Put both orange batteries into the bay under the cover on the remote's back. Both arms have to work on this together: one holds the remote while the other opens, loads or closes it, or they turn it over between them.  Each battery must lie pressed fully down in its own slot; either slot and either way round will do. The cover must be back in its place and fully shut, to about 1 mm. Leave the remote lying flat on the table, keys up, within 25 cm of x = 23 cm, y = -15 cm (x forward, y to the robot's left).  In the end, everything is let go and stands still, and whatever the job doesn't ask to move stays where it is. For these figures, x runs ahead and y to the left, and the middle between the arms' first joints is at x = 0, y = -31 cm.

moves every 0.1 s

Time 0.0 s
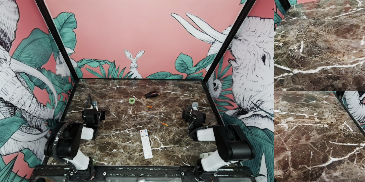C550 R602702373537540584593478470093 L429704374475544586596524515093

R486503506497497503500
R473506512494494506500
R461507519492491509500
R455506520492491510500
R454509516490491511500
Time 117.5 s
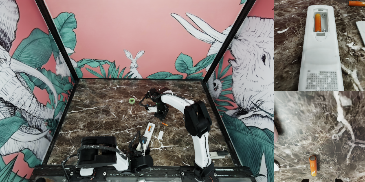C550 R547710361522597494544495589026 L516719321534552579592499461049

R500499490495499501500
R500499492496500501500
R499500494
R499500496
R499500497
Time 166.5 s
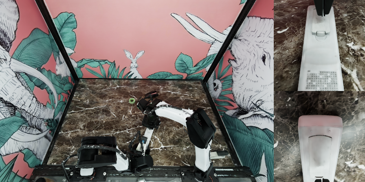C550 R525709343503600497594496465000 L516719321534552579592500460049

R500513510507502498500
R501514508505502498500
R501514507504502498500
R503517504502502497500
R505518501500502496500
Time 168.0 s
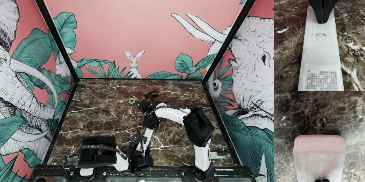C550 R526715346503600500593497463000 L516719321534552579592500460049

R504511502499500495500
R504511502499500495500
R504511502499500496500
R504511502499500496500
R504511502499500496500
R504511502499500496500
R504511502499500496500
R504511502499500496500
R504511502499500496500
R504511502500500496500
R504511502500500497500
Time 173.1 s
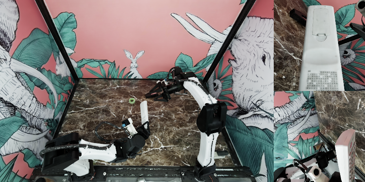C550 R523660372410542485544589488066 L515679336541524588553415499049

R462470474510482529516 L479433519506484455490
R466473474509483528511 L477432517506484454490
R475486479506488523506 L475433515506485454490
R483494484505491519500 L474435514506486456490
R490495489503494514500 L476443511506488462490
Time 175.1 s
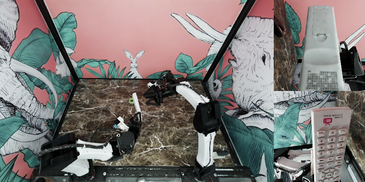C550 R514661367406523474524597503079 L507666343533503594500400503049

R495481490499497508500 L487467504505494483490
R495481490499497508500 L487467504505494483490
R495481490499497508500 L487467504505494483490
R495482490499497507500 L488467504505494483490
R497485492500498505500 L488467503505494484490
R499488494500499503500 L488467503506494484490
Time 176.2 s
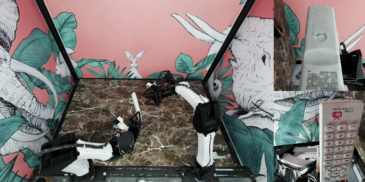C550 R512659365406518472519598501079 L507666343532502595499400503049

R501491496 L490470503505495485490
R501491496 L490470502505495485490
R501491496 L490470502505495485490
R501491496 L491470502505496485490
R501491496 L491471502505496486490
R501491496 L492471502505496486490
R501491496 L492471502505496486490
R501491497 L492471502505496486490
R501491497 L491471502505496486490
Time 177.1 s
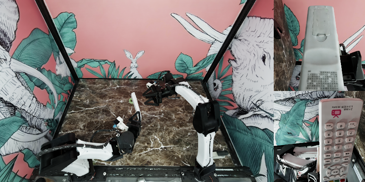C550 R512659365406518472518598501079 L506665343531502595498400502049

R501491497 L492471502505496486490
R501491497 L492472502505497486490
R501491497 L493474502504497487490
R500492497 L494475501504497488490
R500493498 L494476501504497488490
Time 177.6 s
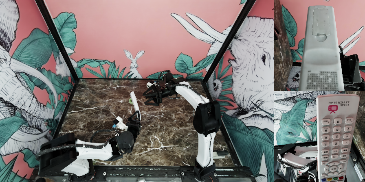C550 R513658364406517472518598501079 L505664344530500595496400501049

R500496499 L495477501504498489490
R500498500 L495477501504498489490
L495477501504498489490
R500498499 L495477501504498489490
L495477501504498489490
R500498500 L495477501504498489490
R500498500 L495477501504498489490
L495477501504498489490
R500500500 L500500500500500500490
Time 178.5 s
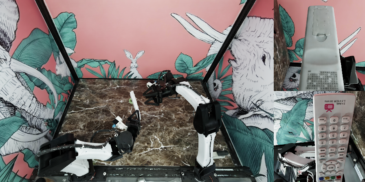C550 R513657364406517472518598502079 L505662344529498596492400500049

L500500500500500500490
L501503500
L501503500
L501503500
R500499500 L501503500
R500498500 L501503500
R500498500 L501503500
R500498500 L501503500
R500498500 L501503500
R500498500 L501503500
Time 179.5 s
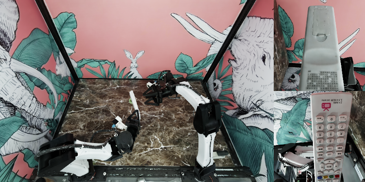C550 R513657364406517472518598501079 L504662344529498596492400500049

R500498500 L501502500
R500498500 L501502500
hold
R500498500
R500498500
R500498500
hold
R500498500
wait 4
R491506499500500503500
R482513498500500506500
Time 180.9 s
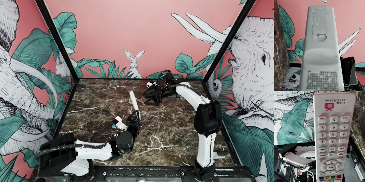C550 R512658363405516472516599500079 L505662344529498596493400500049

R483513498500499505500
R480510504502500506500
R481506509504501506500
R485508507502501505500
R484501507503501504500
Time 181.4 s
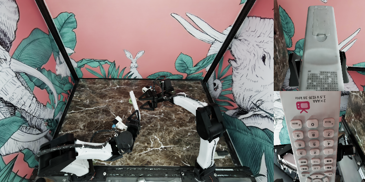C550 R506663361405510470511599498079 L505662344529498596493400500049

R485497506504501503500
R489499505504501502500
R489501503503502501495
R490504503502502500495
R490506503
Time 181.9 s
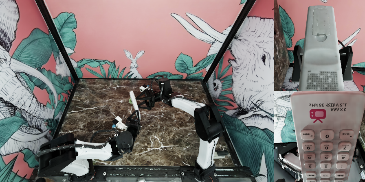C550 R502662361405508468508600500075 L505662344529498596493400500049

R489505504501503499500
R489507504501504499500
R489509505501504498500
R491510506501505498500
R493509509502505498500
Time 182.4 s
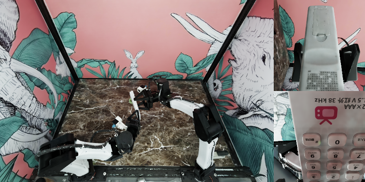C550 R499661359406507467508600500075 L505662344529498596493400500049

R495510510502506498500
R496510510502506498500
R496510510502506498500
R496510510501505498500
R496510509501505498500
R496510509501505498500
R496510509501505498500
R496510509501505498500
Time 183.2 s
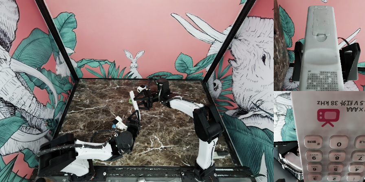C550 R499661359406507467508600500075 L505662344529498596493400500049

R496510509501505498500
R497510508501505498500
R497509506500503499500
R498509504
R499507503
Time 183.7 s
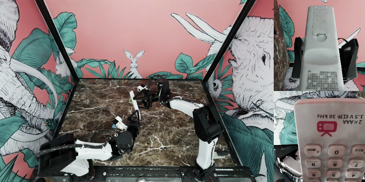C550 R498661361405508471508600502075 L505662344529498596493400500049

R499508502
R499509502
R499509502
R499509502
R499509502
R499509502
R499509502
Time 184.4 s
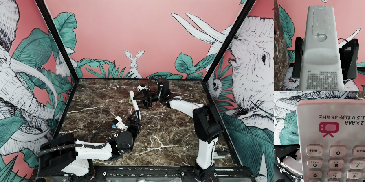C550 R498661361405508471508600502075 L505662344529498596493400500049

R499509502
R499508502
R500505501
hold
hold
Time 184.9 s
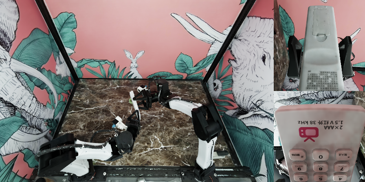C550 R498663361405509471509600500075 L505662344529498596493400500049

hold
R500499500501500500460
R500499500501500500460
R500499500501500500478
R500499500501500500486
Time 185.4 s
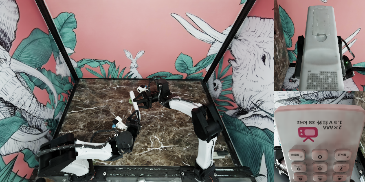C550 R498663361405509471509600500048 L505662344529498596493400500049

R500499500501500500486
R500499500501500500486
L500500500500500500514
L500500500500500500509
R500498500 L500499500500500500507
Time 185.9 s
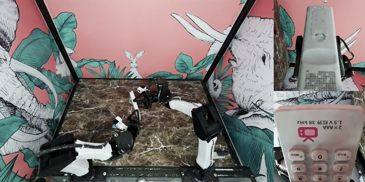C550 R498664361405510472510599500048 L505663344529498596493400501058

R500496500
R500495500
R500495500
R500495500
R500495500 L500499500500500500523
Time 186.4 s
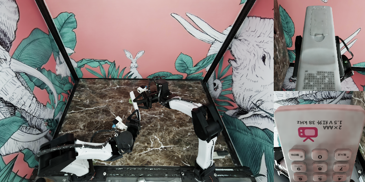C550 R498664361405510472510599500048 L505662344529498596493400501063

R500495500 L500499500500500500523
R500495500 L500499500500500500512
R500495500
R500495500
R500495500
R500495500 L496500486
R500495500 L492500471
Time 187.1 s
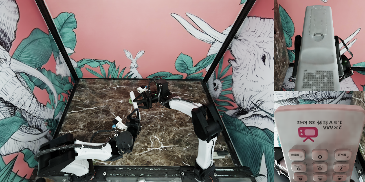C550 R498664361405510472510599500048 L505661342530498595492400500080

R500495500 L486502460
R500495500 L485508470500497502500
R500495500 L481511473499495504500
R500495500 L480511470499494504500
R500495500 L480509466500496503500
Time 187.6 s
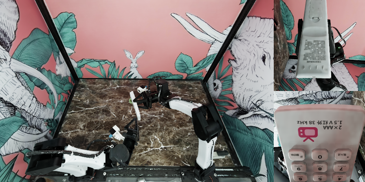C550 R498664361405510472510599500048 L503661327533497594491400500080

R490505507498504495490 L481508476500495502500
R479514515496509490490 L483508488500494502500
R480517515495509489490 L486507495500494502500
R479533516493511484490 L489507496500496502500
R481544518491514479490 L491508496499497502500
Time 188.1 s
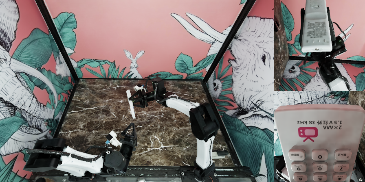C550 R491665365404517478518598497048 L500660322530496595491400499080

R480549519492515475490 L492509496499497503500
R482552516493514473490 L493509497500498503500
R487553511495513472490 L494510497500498503500
R493555508496512470490 L494510497500498503500
R498555504497510469490 L495511497500499504500
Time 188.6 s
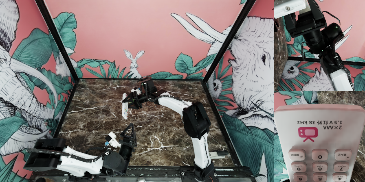C550 R483679369410543489544589487048 L499660321529496596489401499080

R502554502498508468490 L495511498500499504500
R507553498499506468490 L495511498500499504500
R511552495499505468490 L496511498500499504500
R516550491499503467490 L496511499500499504500
R519547490500502467490 L496511499500499504500
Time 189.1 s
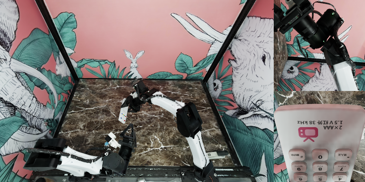C550 R482693369429570495570570484048 L499660320529496596489401499080

R523543488500500467490 L496511499500499505500
R527541486501499467490 L496512499500499505500
R530538485501498466490 L496512499500499505500
R533535484501497466490 L496512499500499505500
R535531483501495466490 L497511499499499504500
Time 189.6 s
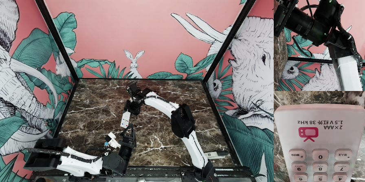C550 R486702365456590497589544488048 L498660321529496596489401499080

R538528482501494466490 L497511499499499504500
R541525483501493466490 L497511499500499504500
R542523482501492467490 L497510499500499504500
R541524483500492468490 L497510499500499504500
R540525484500493470490 L497510499500499504500
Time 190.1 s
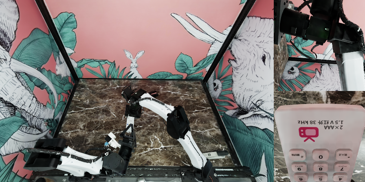C550 R493707360484599499599516497048 L498660321529496596490401499080

R534528488499495476490 L497510499500499504500
R529529490498496481490 L497510499500499504500
R524528493497498486490 L497511499500500504500
R523528492497498487490 L497511499500500504500
R521528492496499489490 L498509499500500503500
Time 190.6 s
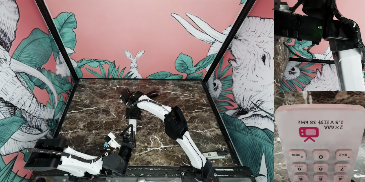C550 R496711359494600500600506500048 L498661321529496596490400499080

R519527493496499490490 L498507499
R517525493496499490490 L499507499
R518525493496499490490 L499507499499500503500
R518525492496499491490 L498508499499500503500
R518524492496499491490 L498507499
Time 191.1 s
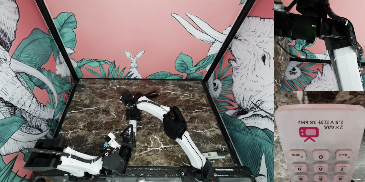C550 R497715359495600500600505500048 L498661320529497596491400499080

R518521492496499491490 L499506499
R518517493496499491490 L499506499
R518517492496499491490 L499506499
R519517492496499491490 L499506499
R519516492496499491490 L499506499
R519516492496499491490 L499505499
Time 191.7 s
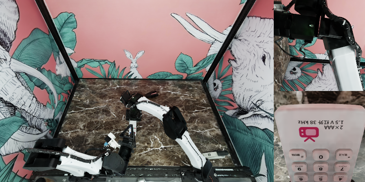C550 R496716360495600500600505500048 L498661320529497596491400499080

R519516492496499491490 L499506499
R519516491496499490490 L499506499
R519516491496499490490 L499506499
R520516491496499490490 L499505499
R520516491496499490490 L499505499
R519516491496499490490 L499505500
R519516491496499490490 L499505500
R500500500500500500490 L500500500500500500500
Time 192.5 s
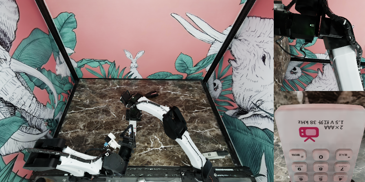C550 R496716360494600501600506500048 L498662320529497596492400500080

hold
hold
R505501497
R507502496498500497490
R507502496498500496490
R508502496498500496490
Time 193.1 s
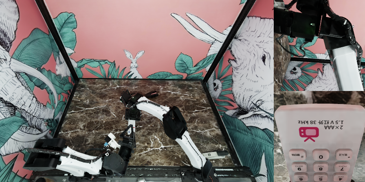C550 R494715361491600502600509500048 L498662320529497596492400500080

R511504495498500495490
R514508492497500493490
R517510490496500492490
R519511489495500491490
R522513488494499489490
R524515487494499488490
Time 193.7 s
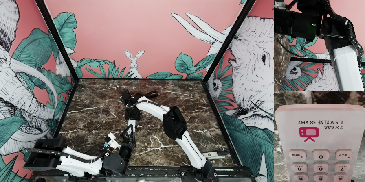C550 R495715360493600501600507500048 L498662320529497596492400500080

R524516487494499488490
R525517488495499488490
R524517489495499488490
R525518488495499488490
R525518488495499487490
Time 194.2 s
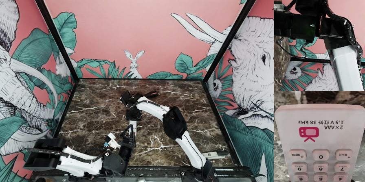C550 R497716359496600500600504500048 L498662320529497596492400500080

R525518489495499488490
R523517490495499489490
R522517490495499489490
R521516490495499490490
R521516490495499490490
R521516491495499490490
R521516491495499490490
R521516491495499490490
R520516491496499490490
R520515491496499490490
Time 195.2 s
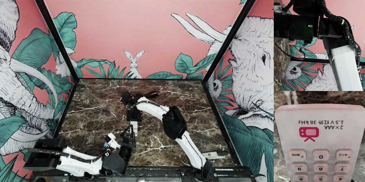C550 R499717358499600498600501501048 L498662320529497596492400500080

R518514492496500491490
R515511494497500493490
R514510494497500493490
R514509494497500493490
R514509494497500493490
R513509495497500494490
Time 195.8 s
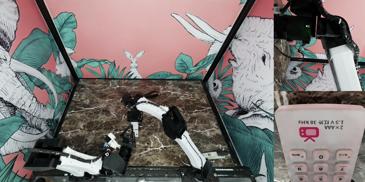C550 R500718358501600497600499501048 L498662320529497596492400500080

R513509495497500494490
R513509495498500494490
R512509495498500494490
R512509495498500494490
R512508496498500494490
R512508496498500494490
R512508496498500494490
R512508496498500494490
R512508495498500494490
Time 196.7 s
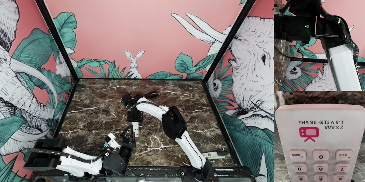C550 R500719358502600497600498501048 L498662320529497596492400500080

R511507496497500495490
R508506496498500496490
R507505496498500497490
R507505497498500497490
R506505497498500497490
R507505497498500497490
R506505497498500497490
R506505497498500497490
R506505497498500497490
R506505497498500497490
R506505497498500497490
R506505497498500497490
R506505497498500498490
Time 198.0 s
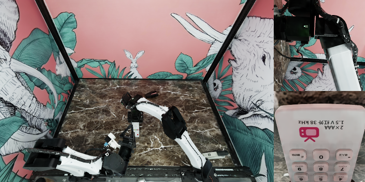C550 R501719358504600498600496501048 L498662320529497596492400500080

R505505497
R505505496
R504505496
R505504496498500498514
R506503496498500497508
R506502497499500497526
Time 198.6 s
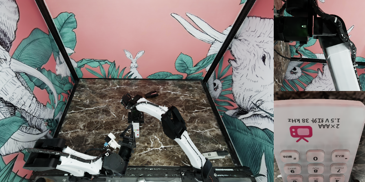C550 R503720357506600496600494501061 L498662320529497596492400500080

R504498500500500498518
R500484501501500501511
R497471501502500503500
R495458503503500504500
R494448504504500505500
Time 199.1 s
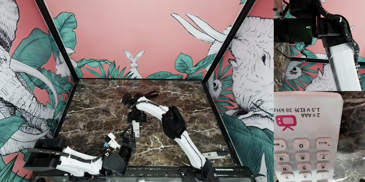C550 R504716356509599494600491501075 L498662320529497596492400500080

R494442504505500506500
R496441501504500505500
R498453500504500504500
R498464500503500504500
R500478498502500503500
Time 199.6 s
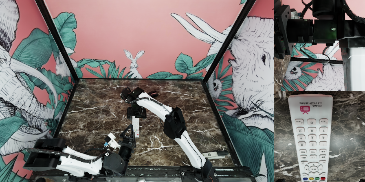C550 R504704357508600496600492501075 L498662320529497596492400500080

R498481500503500503500
R496481502504500505500
R495481503504500505500
R494481503504500505500
R495481503504500505500
R494481504505500505500
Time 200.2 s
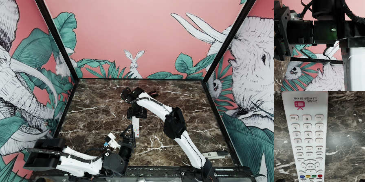C550 R504704356509599494600491501075 L498662320529497596492400500080

R494481504505500506500
R494481504505500506500
R494481504505500505500
R494481504504500505500
R500500500500500500500
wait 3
R499498501
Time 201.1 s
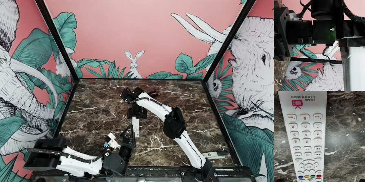C550 R505705356510599494599490501075 L498661320529497596492400500080

R499497501
R498497501
R498496502
R498496502
R498496502
R498496502
R498496502
R498496502
R498496502
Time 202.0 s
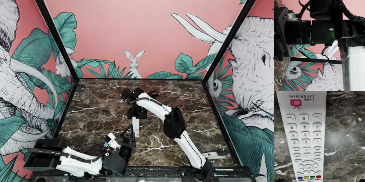C550 R505705356510599493599490501075 L498661320529497596492400500080

R498495502
R498495501
R499495501
R499495501
R499495501
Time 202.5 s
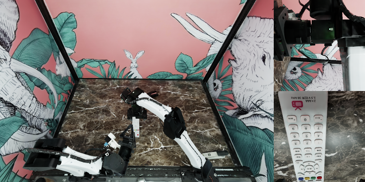C550 R505706356510599494599490501075 L498661320529497596492400500080

done
